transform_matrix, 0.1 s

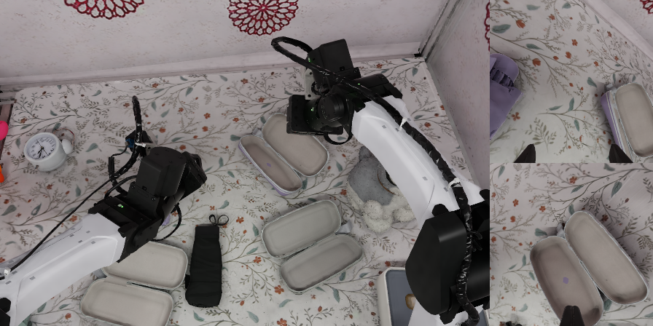R 461 -174 175, 44 25 -86, 0 -96 -28, 0. L 405 56 128, 74 -23 -63, 21 -81 55, 58. Camera 21 -40 833, 48 -3 -88, -8 -100 -1
right matrix: 0.899 0.003 0.438 0.461 -0.118 -0.961 0.249 -0.174 0.422 -0.275 -0.864 0.175; gripper: 0.000
left matrix: 0.637 0.210 0.742 0.405 0.537 -0.811 -0.232 0.056 0.553 0.546 -0.629 0.128; gripper: 0.058

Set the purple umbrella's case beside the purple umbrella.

right matrix: 0.899 0.005 0.439 0.463 -0.117 -0.961 0.251 -0.173 0.423 -0.276 -0.863 0.175
left matrix: 0.641 0.314 0.701 0.404 0.597 -0.777 -0.198 0.021 0.482 0.546 -0.685 0.122; gripper: 0.054
